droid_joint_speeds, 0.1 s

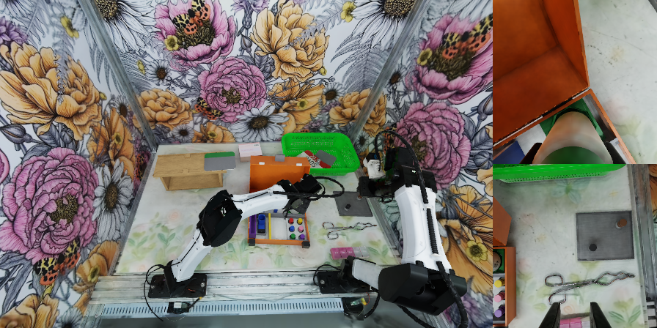R joints -19 66 74 -71 -6 -12, 250 -367 249, 46 -4 -89, -9 -100 0, 25. L joints -62 129 109 -42 -13 -25, 289 -162 101, 42 -30 -86, -56 -83 1, 49. Camera -155 65 881, 65 -2 -76, -2 -100 0

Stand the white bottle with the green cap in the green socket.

[0.00, 0.00, 0.00, 0.00, 0.00, 0.00, 0.73, -0.01, 0.08, 0.04, 0.02, 0.00, -0.01, 0.93]
